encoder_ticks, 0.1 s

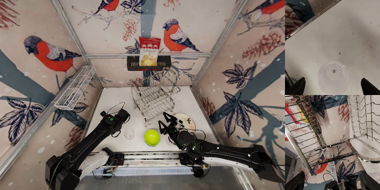R joints 70 50 21 26 43 109, 208 -71 242, 89 45 -7, -19 23 -95, 90. L joints -31 63 50 -71 -37 -78, 204 302 154, 37 49 -79, 76 -65 -4, 90. Camera -48 62 797, 64 0 -77, -1 -100 -1
2849,2621,2284,2341,2542,3287,90,1690,2770,2618,1244,1624,1163,90

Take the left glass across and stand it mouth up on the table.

2849,2621,2284,2341,2542,3287,90,1680,2764,2642,1218,1630,1141,90
